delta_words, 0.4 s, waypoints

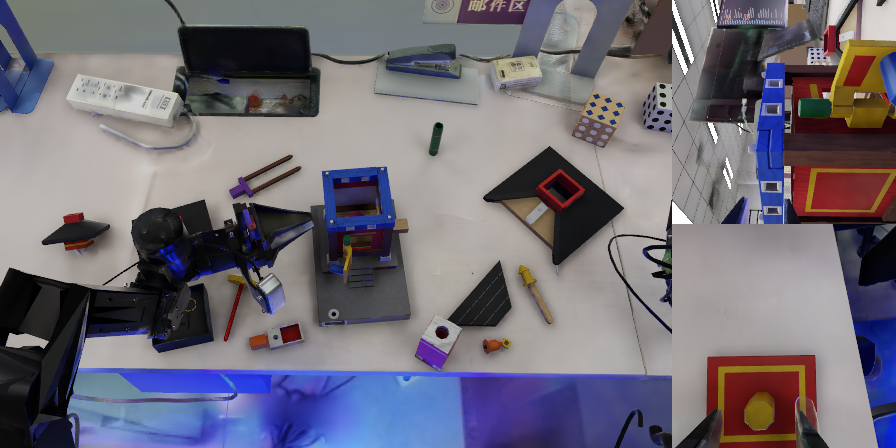R 495 829 296, 49 87 -9, -17 -1 -98, 35. L -52 720 401, 94 0 33, -1 100 1, 19. Camera 862, -1 88 48, 100 1 0

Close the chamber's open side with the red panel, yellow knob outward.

R right 5 down 10 tipaway 0 open 1 L right 0 tipaway 0 close 1
